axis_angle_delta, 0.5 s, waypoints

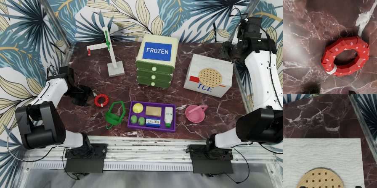R 388 -369 287, 60 -19 -77, -30 -95 -1, 50. L 248 304 83, 13 -30 -94, 92 -33 23, 38. Camera -127 11 844, 48 3 -88, 1 -100 -2

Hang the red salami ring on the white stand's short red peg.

right position: 0.0 0.0 0.0; gripper: 5.0
left position: 0.3 -1.9 -5.8; rotation: 0.15 0.68 -0.72 0.8; gripper: 3.8
